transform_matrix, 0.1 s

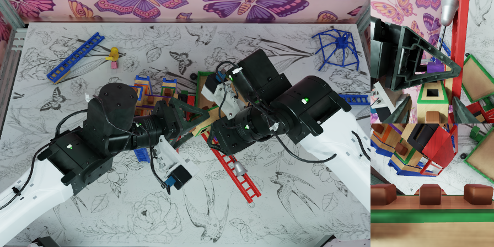R 235 -63 254, 8 46 -89, 53 -77 -35, 31. L 256 -21 291, 30 -88 -36, -14 33 -93, 55. Camera 3 2 866, 40 0 -92, 0 -100 0
right matrix: 0.846 0.527 0.076 0.235 0.440 -0.773 0.458 -0.063 0.300 -0.354 -0.886 0.254; gripper: 0.031
left matrix: -0.942 -0.143 0.302 0.256 -0.333 0.331 -0.883 -0.021 0.026 -0.933 -0.360 0.291; gripper: 0.055

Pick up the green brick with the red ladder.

right matrix: 0.846 0.527 0.077 0.235 0.440 -0.772 0.458 -0.063 0.301 -0.354 -0.885 0.254; gripper: 0.000
left matrix: -0.943 -0.143 0.302 0.255 -0.333 0.331 -0.883 -0.021 0.026 -0.933 -0.359 0.291; gripper: 0.051
